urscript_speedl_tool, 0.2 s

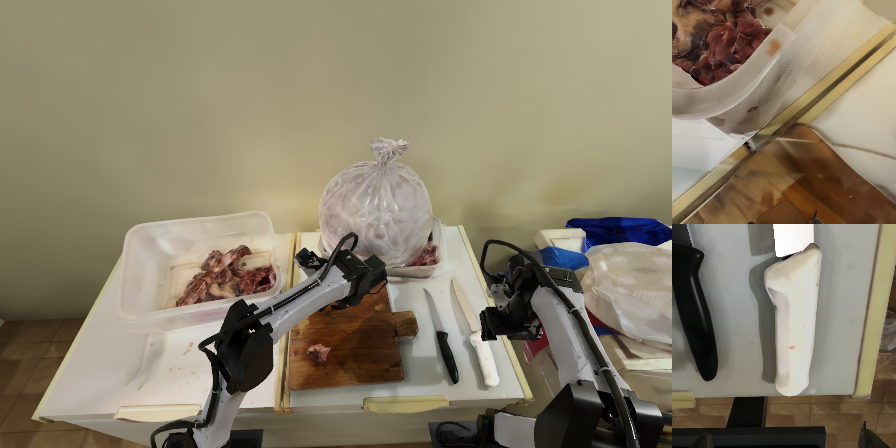R 364 734 299, 1 100 1, 100 -1 1, 64. L -89 713 433, -56 66 50, 66 -1 75, 22. Camera 886, -2 74 68, 100 3 0

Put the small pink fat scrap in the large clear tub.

speedl(in_tool([0.000, 0.000, 0.000, 0.00, 0.00, 0.00]), a=5) # right
rq_move(78) # right
speedl(in_tool([0.063, -0.053, 0.067, 0.18, -0.12, -0.08]), a=5) # left
rq_move(255) # left
